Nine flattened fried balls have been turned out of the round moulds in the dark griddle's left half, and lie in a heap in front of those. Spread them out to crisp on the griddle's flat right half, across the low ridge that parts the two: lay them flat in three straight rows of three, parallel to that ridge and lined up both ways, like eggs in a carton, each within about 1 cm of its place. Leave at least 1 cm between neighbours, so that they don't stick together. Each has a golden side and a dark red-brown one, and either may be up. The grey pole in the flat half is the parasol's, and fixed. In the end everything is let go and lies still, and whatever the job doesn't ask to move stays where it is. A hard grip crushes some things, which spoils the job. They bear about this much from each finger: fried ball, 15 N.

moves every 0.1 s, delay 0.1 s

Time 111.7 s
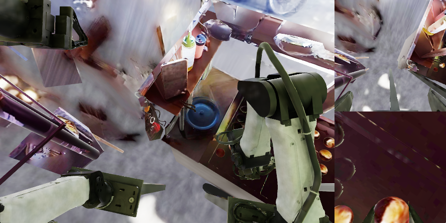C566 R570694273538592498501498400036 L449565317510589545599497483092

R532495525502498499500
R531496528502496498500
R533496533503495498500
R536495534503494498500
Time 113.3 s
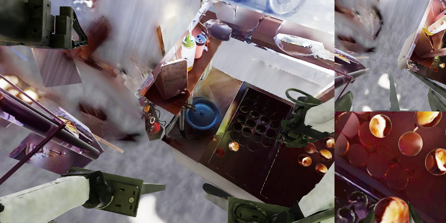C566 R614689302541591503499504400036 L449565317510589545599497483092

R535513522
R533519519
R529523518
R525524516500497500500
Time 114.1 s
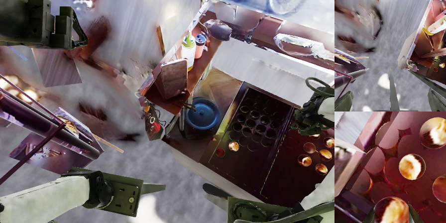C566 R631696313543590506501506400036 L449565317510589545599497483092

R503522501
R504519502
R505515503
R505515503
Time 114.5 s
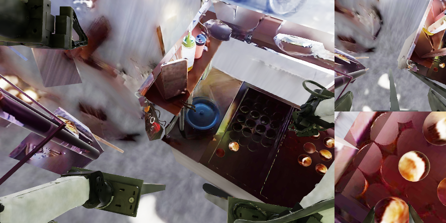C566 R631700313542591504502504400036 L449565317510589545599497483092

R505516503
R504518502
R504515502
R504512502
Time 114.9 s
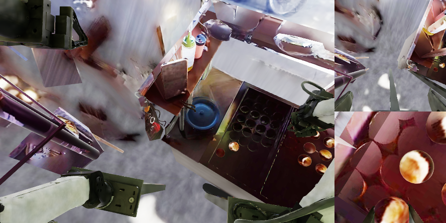C566 R631702313541591504502504400036 L449565317510589545599497483092

R505510503
R505509503
R505509503
R503508500
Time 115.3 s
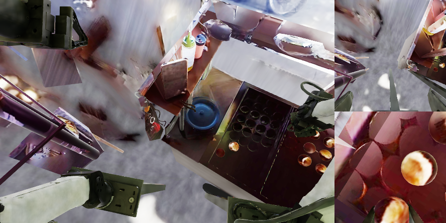C566 R632703314542591505502505400036 L449565317510589545599497483092

R502505500
R501502501
hold
hold
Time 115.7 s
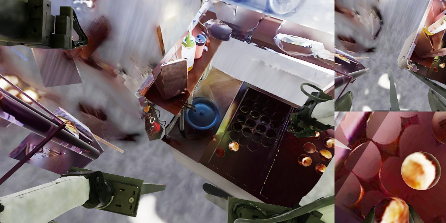C566 R632705313542591505502504400036 L449565317510589545599497483092

hold
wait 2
R500500500500501500516
R500500500500500500516
R499500499500500500508
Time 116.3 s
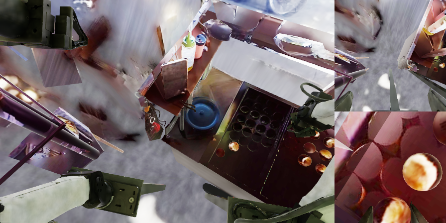C566 R632705314542591505502505400047 L449565317510589545599497483092

hold
R499501499
R499501498
R499501498
R499501499
R502488504501501499500
R506475509503501498500
R506466509503501498500
R506456509503500498500
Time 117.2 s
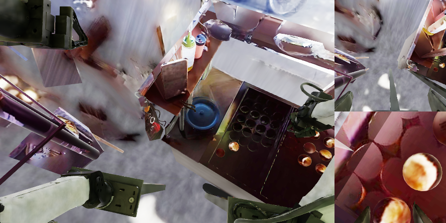C566 R632704314542591505502505400051 L449565317510589545599497483092

R498445509504500498500
R488440506504499498500
R475452502502498499500
R465465501502497499500
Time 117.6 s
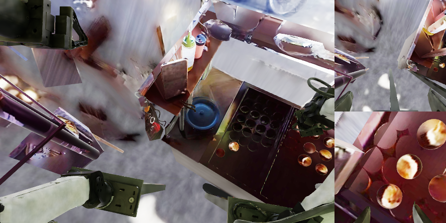C566 R630692312542591506502505400051 L449565317510589545599497483092

R458475499501497500500
R471481501
R475480504503499498500
R473480504503499497500
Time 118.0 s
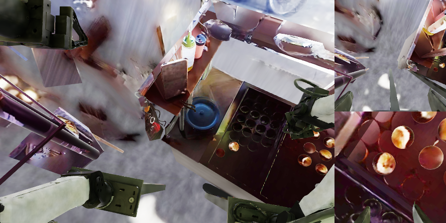C566 R617689309539592505507503400051 L449565317510589545599497483092

R464481501502498497500
R474483504503499497500
R475483503503499496500
R473483502503499496500
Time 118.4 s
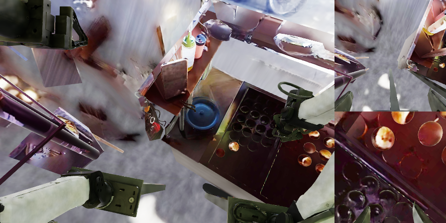C566 R606688306537593506511502401051 L449565317510589545599497483092

R465483500503498497500
R475484503503499497500
R476486501503500497500
R472487500503500497500
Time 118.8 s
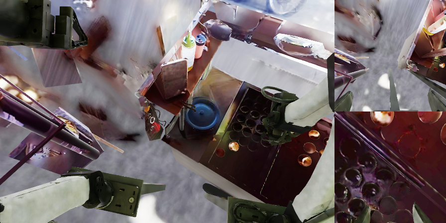C566 R595688304536593506515500401051 L449565317510589545599497483092

R464488498502499497500
R473488501503500497500
R474489500503501497500
R471489497502501497500
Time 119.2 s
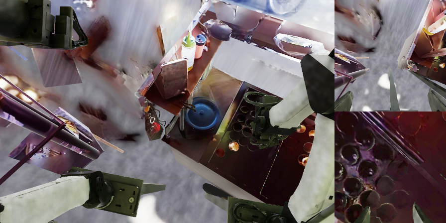C566 R584688301536593506518499402051 L449565317510589545599497483092

R464490496502499497500
R473490497502500497500
R474493496502501497500
R475495495502501497500
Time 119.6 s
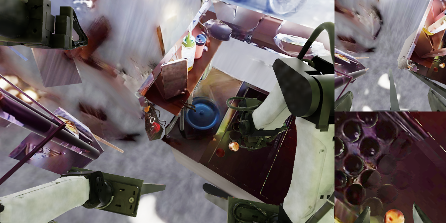C566 R573688300535593507522499402051 L449565317510589545599497483092

R473497493
R477498491500501497500
R485499490499502497500
R491503491499502497500
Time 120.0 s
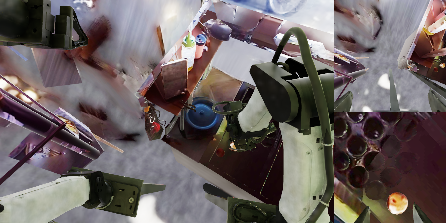C566 R563689299535593509524500403051 L449565317510589545599497483092

R495506491499502497500
R497507491498501497500
R497506495499501497500
R496505498500500497500
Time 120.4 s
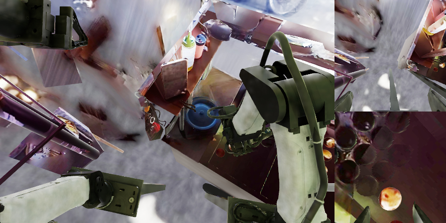C566 R562691295535593505522497403051 L449565317510589545599497483092

R495504500501500497500
R495504499501500497500
R496503501501500497500
R498500503502500497500
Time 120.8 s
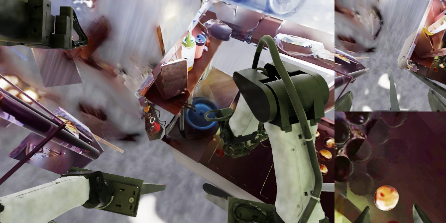C566 R560694293536593504522495403051 L449565317510589545599497483092

R499498504502500497500
R500497504502500497500
R500497504502500497500
R500497504502500497500
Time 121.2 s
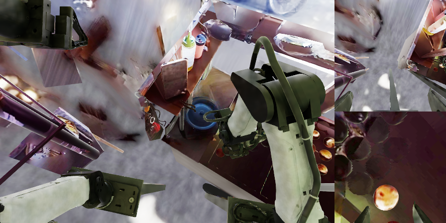C566 R560694293536593504522496403051 L449565317510589545599497483092

R501498503
R501498502
R501499501
hold
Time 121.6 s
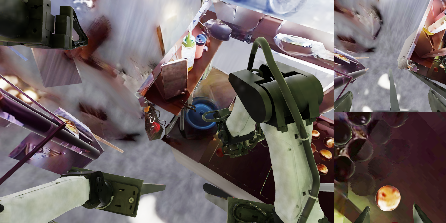C566 R560694294538592505522497402051 L449565317510589545599497483092

hold
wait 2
R498508504
R497515507
R498515505
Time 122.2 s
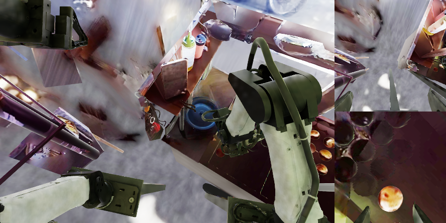C566 R559695295538592506522497402051 L449565317510589545599497483092

R500514500
R500513499
R500514499
R500512498
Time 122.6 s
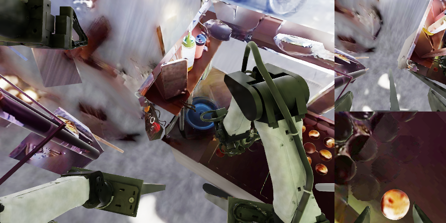C566 R559699296539592506522497402051 L449565317510589545599497483092

R500511499
R500507499
R500507499
R500508499
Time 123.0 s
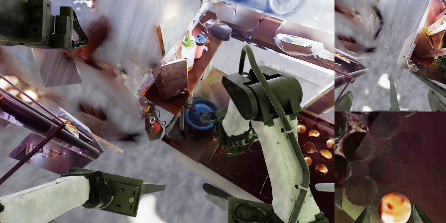C566 R559702296539592505522497402051 L449565317510589545599497483092

R500510499
R500507499
R500504499
R500502499
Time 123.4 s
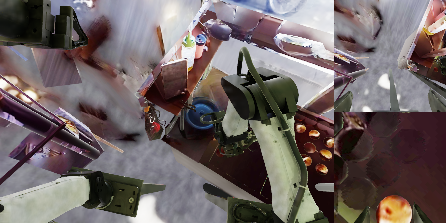C566 R559704296539592505522496402051 L449565317510589545599497483092

R500502499
R500502499
R500502498
hold
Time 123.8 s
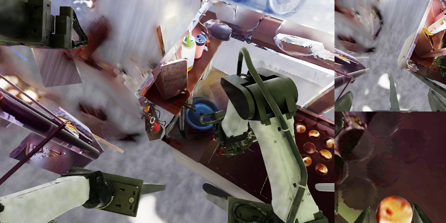C566 R559705296539592506522497402051 L449565317510589545599497483092

hold
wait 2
R500500500500500501495
R500500500500500500495
R500500500499500500495
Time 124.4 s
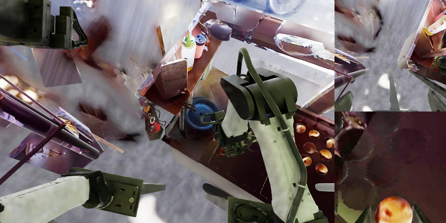C566 R559705296538592506522497402048 L449565317510589545599497483092

R500500499499500500495
R500500499499500500495
R500500499500500500495
R500500500500500500495
